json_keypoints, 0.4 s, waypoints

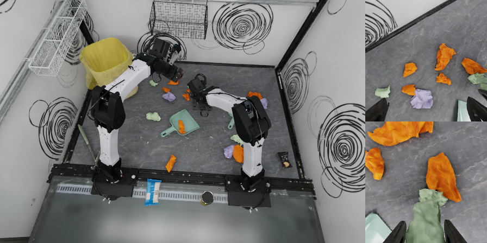R 390 -89 59, 43 -5 -90, -3 -100 4, 44. L 486 68 210, 54 -36 -76, -57 -82 -2, 92. Camera -198 -13 945, 48 2 -88, 6 -100 1
{"right": {"points": [338.7, -82.8, 167.6, 391.3, -57.0, 58.1, 389.3, -120.7, 60.7]}, "left": {"points": [421.3, 110.4, 301.3, 453.7, 21.7, 208.5, 518.0, 113.4, 210.9]}}

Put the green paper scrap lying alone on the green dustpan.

{"right": {"points": [234.4, -27.0, 176.4, 296.2, -15.7, 73.7, 296.0, -35.7, 73.3]}, "left": {"points": [452.3, 42.5, 180.3, 433.7, -39.1, 77.5, 534.1, 12.5, 80.4]}}
